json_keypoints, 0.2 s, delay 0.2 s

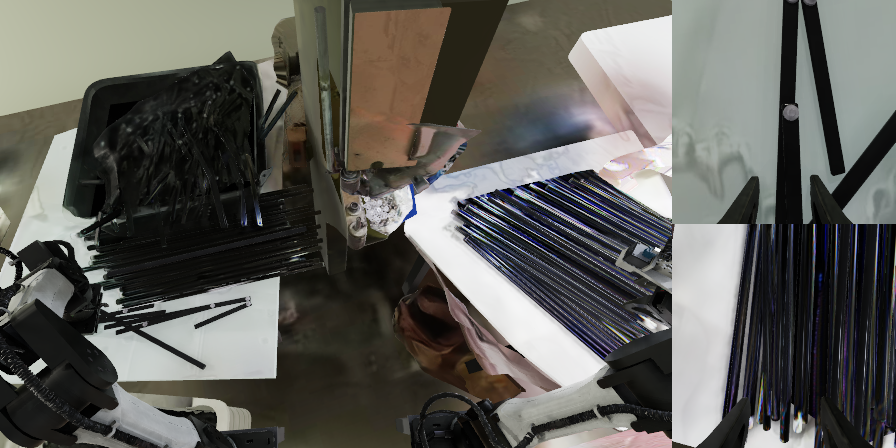R 205 -549 139, 29 18 -94, 73 -68 9, 50. L 264 530 7, -10 39 -91, 99 10 -6, 37. Camera 54 12 798, 45 -3 -89, -7 -100 0
{"right": {"points": [170.3, -571.5, 251.3, 179.9, -525.8, 135.3, 230.8, -573.1, 141.9]}, "left": {"points": [275.2, 483.1, 116.2, 291.7, 533.1, 4.7, 235.3, 527.6, 8.3]}}

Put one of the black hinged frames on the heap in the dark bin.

{"right": {"points": [170.3, -571.5, 251.2, 180.0, -525.9, 135.3, 230.8, -573.1, 141.8]}, "left": {"points": [277.7, 489.3, 98.8, 294.6, 543.2, -10.9, 238.0, 537.9, -7.4]}}
